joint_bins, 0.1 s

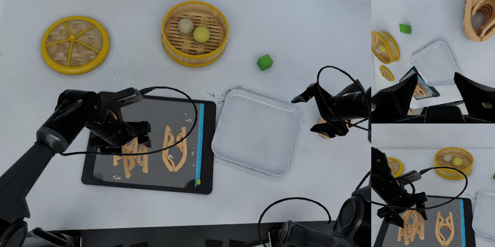R joints -24 83 -68 25 71 20, 303 -333 149, 22 34 -92, -70 -59 -39, 85. L joints -26 86 -65 -21 69 -27, 230 107 128, -11 -35 -93, -18 93 -33, 68. Camera 3 26 901, 34 -6 -94, -3 -100 5

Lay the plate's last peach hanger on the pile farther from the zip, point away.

126 132 123 123 129 126 218 126 132 126 135 128 127 158
